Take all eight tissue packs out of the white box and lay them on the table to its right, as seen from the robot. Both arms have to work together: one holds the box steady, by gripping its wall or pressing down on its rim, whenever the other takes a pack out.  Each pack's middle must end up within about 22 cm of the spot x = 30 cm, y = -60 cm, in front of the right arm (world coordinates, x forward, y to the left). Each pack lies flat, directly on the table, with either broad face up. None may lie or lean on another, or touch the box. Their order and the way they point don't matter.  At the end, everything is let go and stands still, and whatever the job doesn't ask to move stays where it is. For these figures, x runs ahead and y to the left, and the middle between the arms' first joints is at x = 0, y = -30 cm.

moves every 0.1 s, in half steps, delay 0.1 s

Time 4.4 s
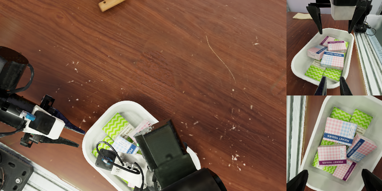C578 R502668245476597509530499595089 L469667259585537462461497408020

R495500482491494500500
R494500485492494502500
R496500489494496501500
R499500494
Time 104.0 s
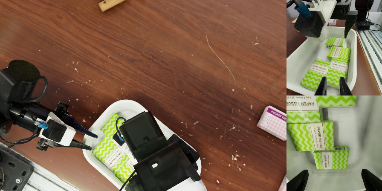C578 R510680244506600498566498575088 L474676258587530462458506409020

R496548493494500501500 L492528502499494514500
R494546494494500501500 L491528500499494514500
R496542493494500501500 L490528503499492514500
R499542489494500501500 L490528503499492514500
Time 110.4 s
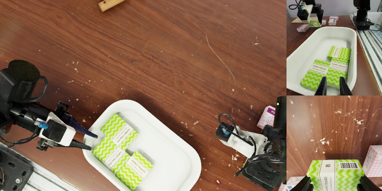C578 R564685252508600499549497587063 L474676258587530462458506409020

R506532499 L492528502499494514500
R505528502497500499500 L492528502499494514500
R507528501 L490528503499492514500
R507528501 L490528503499492514500
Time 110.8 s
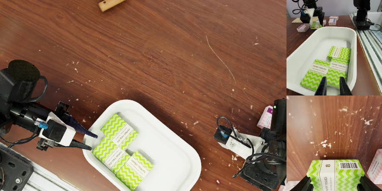C578 R564689251507600497549499587063 L474676258587530462458506409020

R506526499 L490528503499492514500
R505518502 L492528502499494514500
R505514504 L492528502499494514500
R506512506 L490528503499492514500
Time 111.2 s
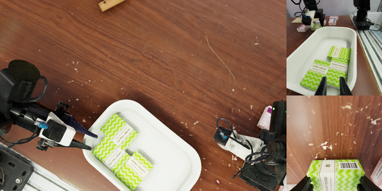C578 R564691250507600497549499587063 L474676258587530462458506409020

R505512504 L490528503499492514500
R504510503 L490528503499492514500
R504508503 L492528502499494514500
R503504501 L492528502499494514500
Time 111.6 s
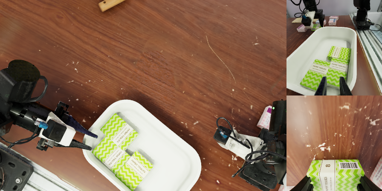C578 R564692251508600497549499587063 L474676258587530462458506409020

L492528502499492514500
L490528503499492514500
L490528503499492514500
L490528503499492514500
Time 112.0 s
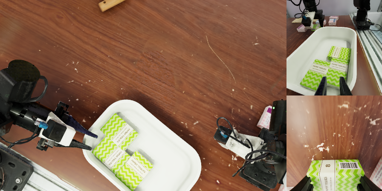C578 R565692251508600497549498587063 L474676258587530462458506409020

L492528502499492514500
L492528502499494514500
R499500498498500501525 L490530503499492514500
R499500498498500501525 L490528503499492514500
R499500498498500501516 L490528503499492514500
L492528502499494514500
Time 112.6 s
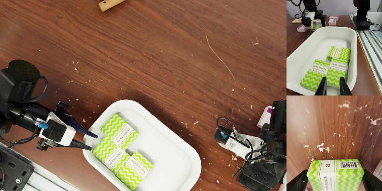C578 R565692251508600497549499587086 L474676258587530462458506409020

L492528502499494514500
L490528503499492514500
R496482493496502502500 L490528503499492514500
R492466486493502504500 L490528503499492514500
R483430489499508510490 L492528502499494514500
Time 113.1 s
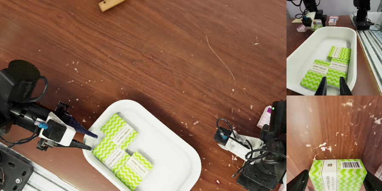C578 R564692250507600495549501587087 L474676258587530462458506409020

R470398496506512515490 L491528500499494514500
R437386505517518518482 L490528503499492514500
R407388510522522520487 L490528503499492514500
R390420503517520518483 L490528503499492514500
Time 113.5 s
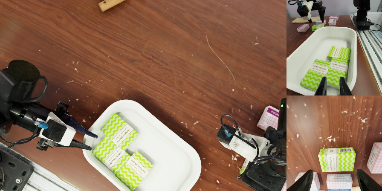C578 R561680250503600497552501585069 L474676258587530462458506409020

R387448498512518518490 L492528502499494514500
R396466498511518517495 L492528502499494514500
R402474499513520516490 L490528503499492514500
R400478500513518516490 L490528503499492514500
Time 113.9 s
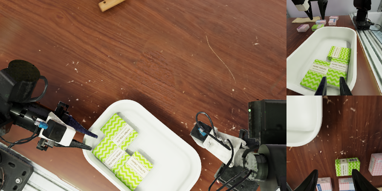C578 R544673249497600503556500583054 L474676258587530462458506409020

R399482503516518516494 L490528503499492514500
R429484507514516513500 L492528502499494514500
R428488510515516515489 L491528500499494514500
R422490511516514516489 L492528502499492514500
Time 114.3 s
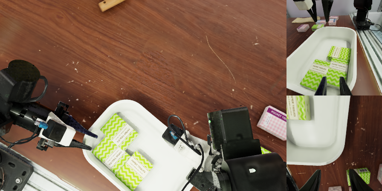C578 R531672248493600506559500581044 L474676258587530462458506409020

R406494511519512517494 L490528503499492514500
R423490510516510516500 L490528503499492514500
R424492515518512515490 L490528503499492514500
R417494516519514517490 L492528502499492514500
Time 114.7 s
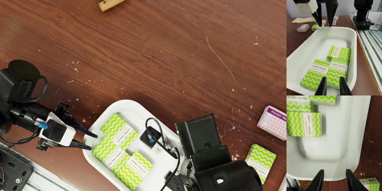C578 R520673247489599509561500579034 L474676258587530462458506409020

R404500512519512517494 L492530502499494514500
R423496513516510516500 L490530503499492514500
R425500516516512516490 L490528503499492514500
R419506515514510517490 L490528503499492514500
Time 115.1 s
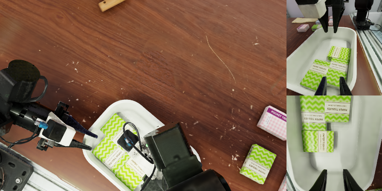C578 R509675247485598513563499578024 L474676258587530461458506409020

R405514509514508517494 L492528502499492514500
R421510509513506516500 L492528502499494514500
R447528511512506514500 L490528503499492514500
R466546512511506512500 L490528503499492514500
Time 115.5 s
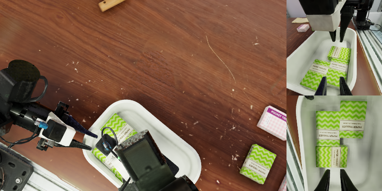C578 R498678245480597516563500578016 L474676258587530461458506409020

R477548508508504507500 L490528503499492514500
R482536508506502506500 L492530502499492514500
R479516516509502509500 L492528502499494514500
R480510518511502508500 L490528503499492514500
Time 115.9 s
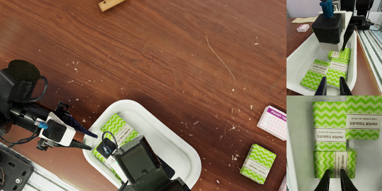C578 R497686244480597515564501577016 L474676258587530462458506409020

R484514513508502507500 L490528503499492514500
R487518509506502506500 L490528503499492514500
R486512508506502506500 L492528502499494514500
R486508508505502504500 L492528502499494514500
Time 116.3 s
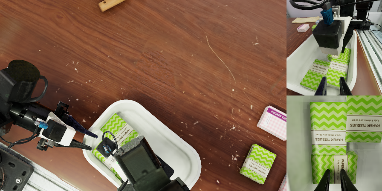C578 R497688245479596517564501577016 L474676258587530462458506409020

R486506508505502504500 L490528503499492514500
R488504507505502504500 L490528503499492514500
R493504513505500504500 L490528503499492514500
R500504521505498504500 L492528502499494514500
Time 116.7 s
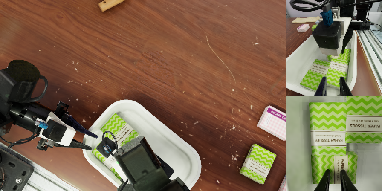C578 R496688245479596517564500577016 L474676258587530462458506409020

R508504527 L492528502499494514500
R515504531 L490528503499492514500
R521504539 L490528503499492514500
R525504541 L492528502499492514500
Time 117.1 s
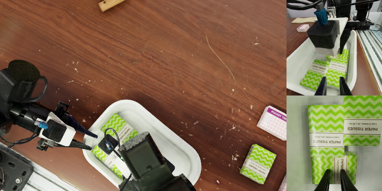C578 R497688247476596516563503577016 L474676258587530462458506409020

R527504540504502498500 L492528502499494514500
R530504538 L490528503499492514500
R523504526 L490528503499492514500
R517504518 L490528503499492514500
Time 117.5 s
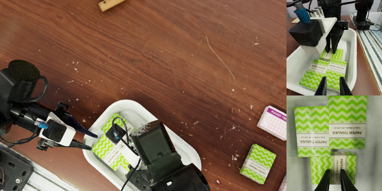C578 R500688252474595517564503577016 L474676258587530462458506409020

R516494500498500492500 L492528502499494514500
R519482489494502489500 L492528502499494514500
R523456483486502483516 L490528503499492514500
R521430477480502477516 L490528503499492514500
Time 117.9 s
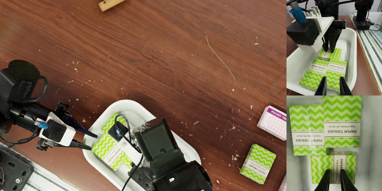C578 R501688252477596516564503577019 L474676258587530462458506409020

R503408489487500480540 L490528503499492514500
R487402498492500486540 L491528500499494514500
R489436492494500489540 L492528502499494514500
R498468488493500492524 L490528503499492514500
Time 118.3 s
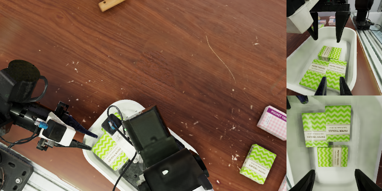C578 R501674253484598512564501577071 L474676258587530462458506409020

R507492484494502494512 L490528503499492514500
R504496491 L490528503499492514500
R500492500 L492528502499494514500
R498490501 L492528502499494514500
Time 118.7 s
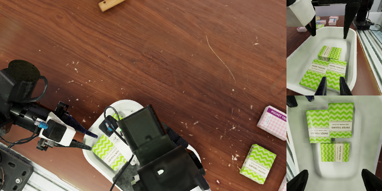C578 R501673251487599509564501577089 L474676258587530462458506409020

R496490502 L492528502499492514500
R495490503 L490528503499492514500
R496490505 L490528503499492514500
R497490506 L490528503499492514500
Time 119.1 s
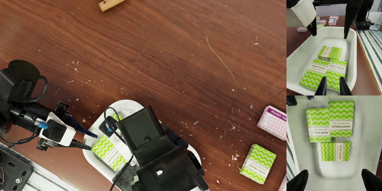C578 R501673251488599509564501576089 L474676258587530462458506409020

R498492505 L492528502499494514500
R497492504 L492528502499494514500
R499494503 L490528503499492514500
R499494503 L490528503499492514500
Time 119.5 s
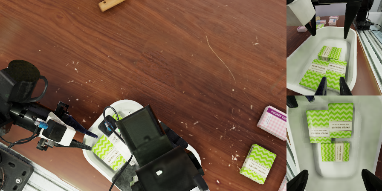C578 R501672251487599509564501576089 L474676258587530462458506409020

R499496503 L490528503499492514500
R500496500 L492528502499494514500
L491528500499494514500
L490528503499492514500
L490528503499492514500
L490528503499492514500
L492528502499494514500
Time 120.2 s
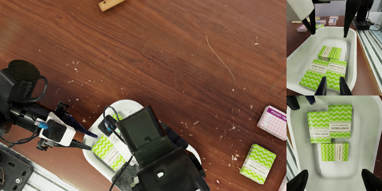C578 R501672251487599510564501576089 L474676258587530462458506409020

L492528502499494514500
L490528503499492514500
R493520508504500503500 L490528503499492514500
R486536519508500507500 L492528502499492514500
R487556518508502507500 L492528502499494514500
R489568513506502506500 L490528503499492514500
R490554510 L490528503499492514500
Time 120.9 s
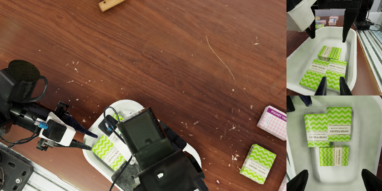C578 R500676253485598513565499576089 L474676258587530462458506409020

R492552507501500502500 L492528502499492514500
R493552504 L492528502499494514500
R497548499 L490528503499492514500
R498550496 L490528503499492514500
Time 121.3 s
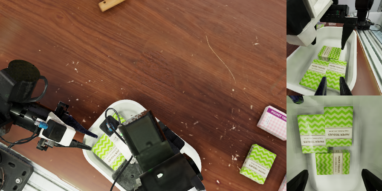C578 R500681254484597516565498576089 L474676258587530462458506409020

R496546497495500498500 L490528503499492514500
R498542496 L492528502499494514500
R499542494495500498500 L492530502499494514500
R500540491 L490528503499492514500
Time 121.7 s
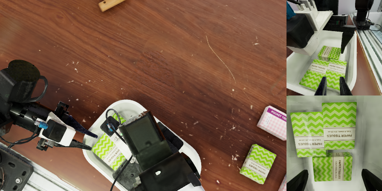C578 R500684254484598515565499576089 L474676258587530462458506409020

R500542491495500498500 L490528503499492514500
R500540491494500497500 L490528503499492514500
R501540490492500498500 L492528502499494514500
R501534490492500498500 L492528502499494514500
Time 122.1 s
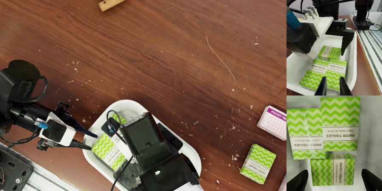C578 R500687254484598515565499576089 L474676258587530461458506409020

R503530489494500497500 L492528502499492514500
R501526490495500498500 L490528503499492514500
R501526490495500498500 L490528503499492514500
R501524490495500498500 L490528503499492514500
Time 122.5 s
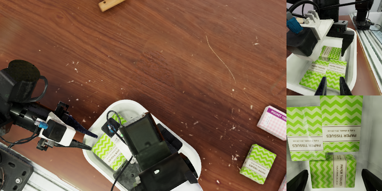C578 R500688253485598515565499576089 L474676258587530461458506409020

R501524490495500498500 L492528502499494514500
R502520492495500498494 L492528502499494514500
R501514493496500500494 L490528503499492514500
R499506498498500501488 L490528503499492514500
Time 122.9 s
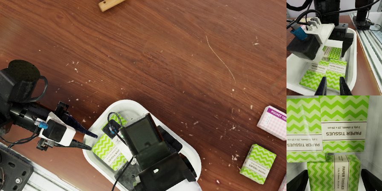C578 R500691252486598513565500576085 L474676258587530461458506409020

R497500499498500501488 L490528503499492514500
R497500499498500501488 L492528502499494514500
R497500499498500501488 L492528502499494514500
R498498501500500500488 L490528503499492514500
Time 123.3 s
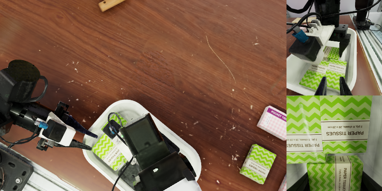C578 R500691252486598512565500576069 L474676258587530461458506409020

R498498501500498500488 L490528503499492514500
R500498500500498500488 L490528503499492514500
R498498501500498500494 L492528502499494514500
R498498501500500500494 L492528502499494514500
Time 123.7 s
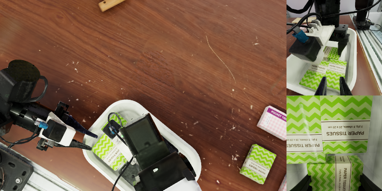C578 R500691252485598512565500576063 L474676258587530461458506409020

R500498500500500500494 L490528503499492514500
R498498501500500500504 L490528503499492514500
L490528503499492514500
L492528502499494514500
L491528500499494514500
L490528503499492514500
L490528503499492514500
L490528503499492514500
L492528502499494514500
L492528502499494514500
L490528503499492514500
L490528503499492514500
L490528503499492514500
R505486493496498497500 L492528502499494514500
R511472483493498495500 L492528502499494514500
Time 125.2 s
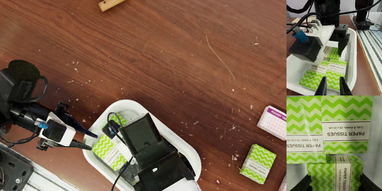C578 R500691252485598512565500576063 L474676258587530461458506409020

R516434484493492495500 L490528503499492514500
R522402486493488495500 L490528503499492514500
R542378506499482498500 L490528503499492514500
R561370524504480503500 L492528502499494514500
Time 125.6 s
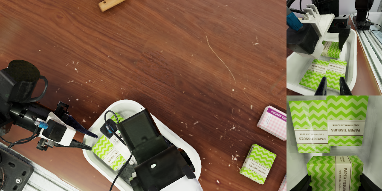C578 R500683252487599508562502578063 L474676258587530461458506409020

R584410529504482500500 L492528502499494514500
R590450526501482497500 L490528503499492514500
R583478523501482497500 L490528503499492514500
R557486517500484500500 L490528503499492514500
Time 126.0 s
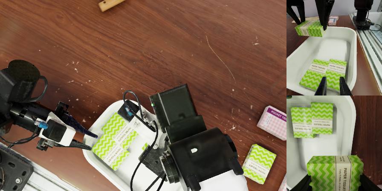C578 R512669260486598511559499581063 L474676258587530461458506409020

R556496524502484499500 L492528502499494514500
R561508528500486500500 L492528502499494514500
R571516534500488500500 L490528503499492514500
R561512528500490500500 L490528503499492514500
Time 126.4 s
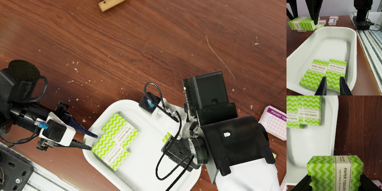C578 R522668264486598512555498583063 L474676258587530461458506409020

R557514528502488499500 L490528503499492514500
R557518533503488501500 L492528502499492514500
R567526539503488501500 L492528502499494514500
R557522533503492501500 L490528503499492514500
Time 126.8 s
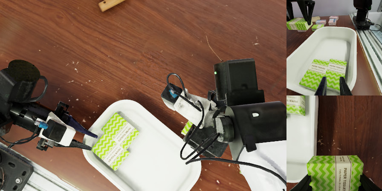C578 R532671269486598511553498585063 L474676258587530461458506409020

R557526533504490500500 L490528503499492514500
R556528535504490500500 L490528503499492514500
R563534541504490500500 L492528502499494514500
R556530531504492500500 L492528502499494514500
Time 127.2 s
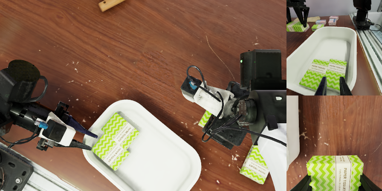C578 R541676275486599510551498586063 L474676258587530461458506409020

R555532529504492500500 L490528503499492514500
R550532529504492500500 L490528503499492514500
R551534534504492500500 L490528503499492514500
R548534529504494500500 L492528502499494514500
